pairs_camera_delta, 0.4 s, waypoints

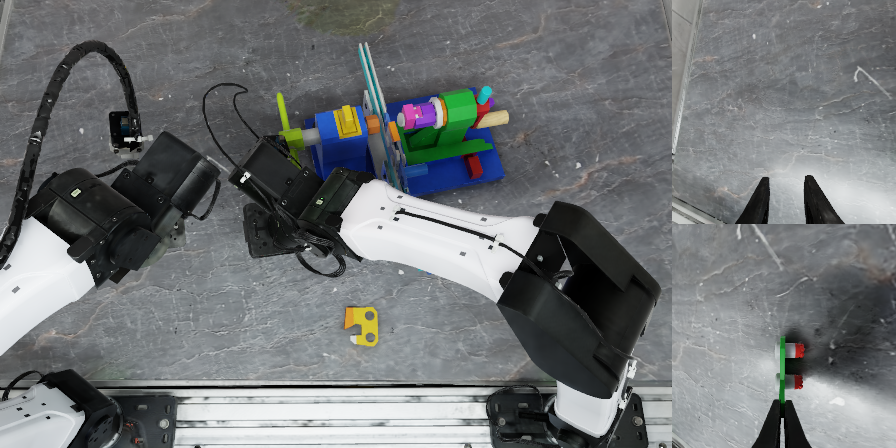R -96 12 800, -42 12 90, 89 -11 43, 4. L -244 -14 700, -34 -13 93, 94 -9 33, 26. Camera 815, 1 -32 -95

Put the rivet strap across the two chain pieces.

R: position x=+0 y=+0 z=+1 rotation rx=-0.5 ry=+0.0 rz=+0.0 grip=-4 | L: rotation rx=-0.1 ry=-0.1 rz=+0.1 grip=-1
